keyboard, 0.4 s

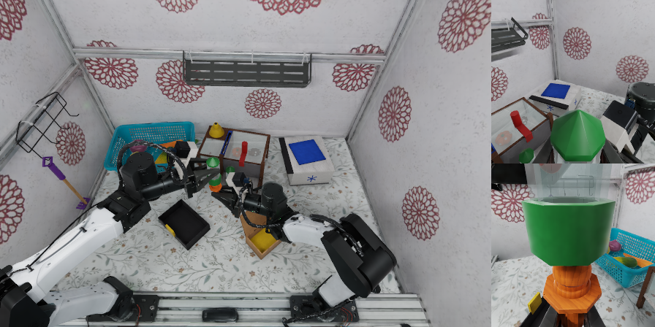R -78 655 428, -95 1 32, 32 1 95, 18. L -82 534 428, 89 8 45, 46 0 -89, 32. Camera 881, 1 77 64, 100 -2 0

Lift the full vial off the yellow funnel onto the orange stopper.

R> x13 L> d1 f18 x14
